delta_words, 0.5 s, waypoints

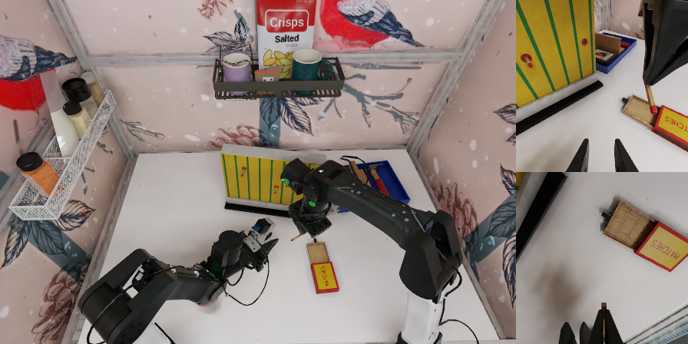R 121 741 415, -8 100 2, 55 6 -84, 3. L 34 773 410, 72 32 62, 65 0 -76, 25. Camera 888, -1 76 65, 100 1 0

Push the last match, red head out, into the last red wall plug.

R left 18 up 1 away 29 tipnear 4 ccw 2 close 3 L right 9 up 20 near 12 tipaway 2 cw 5 tipright 3 close 1
